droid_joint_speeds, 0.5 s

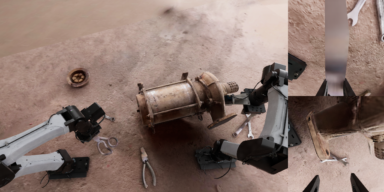R joints -29 71 81 -93 0 -109, 170 -472 232, 10 -5 -99, 98 -17 11, 52. L joints -49 70 51 -71 0 -90, 120 240 105, 0 0 -100, 64 -76 0, 26. Camera -109 -7 864, 50 -2 -86, -6 -100 -1

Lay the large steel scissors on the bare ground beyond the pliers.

[-0.49, 0.30, 0.02, 0.17, 0.01, -0.03, 0.44, -0.68, -0.15, -0.09, -0.06, -0.01, -0.22, 1.00]
